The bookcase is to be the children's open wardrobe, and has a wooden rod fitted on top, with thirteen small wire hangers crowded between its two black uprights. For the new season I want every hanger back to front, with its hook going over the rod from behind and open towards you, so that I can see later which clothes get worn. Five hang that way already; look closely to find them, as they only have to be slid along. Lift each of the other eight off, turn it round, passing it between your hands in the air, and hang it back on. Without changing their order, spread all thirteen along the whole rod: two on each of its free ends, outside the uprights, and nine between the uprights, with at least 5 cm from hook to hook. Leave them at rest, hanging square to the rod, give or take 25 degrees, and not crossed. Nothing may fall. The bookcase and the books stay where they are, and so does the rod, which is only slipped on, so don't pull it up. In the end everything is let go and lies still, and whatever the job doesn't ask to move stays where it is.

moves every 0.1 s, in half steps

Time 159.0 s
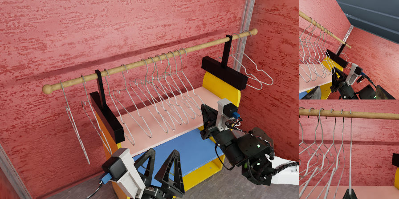C535 R539606400460461583591497542002 L503588336539463584567449446070

R504498500
R504498500
R524480508499500503499
R543464515499496503499
R568472528499492503499
R587482532499490503499
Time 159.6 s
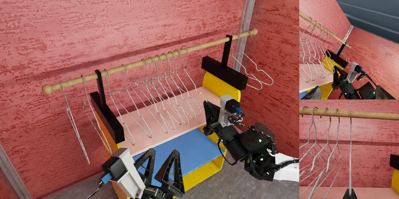C535 R544605404459462583591495542002 L503588336539463584567449446070

R600490533498488504499
R592498531498486504499
R582500531499484503499
R579504530498482501499
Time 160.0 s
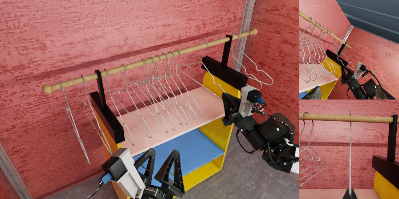C535 R561604413459461582590497543002 L503588336539463584567449446070

R574506533498482501499
R572504534497482502499
R567500530499484503499
R565498527500486504499
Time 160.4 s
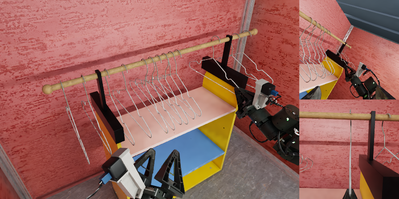C535 R574604422456462581589496546002 L503588336539463584567449446070

R551502512500492504499
R539506501500496504499
R521502489
R513498487
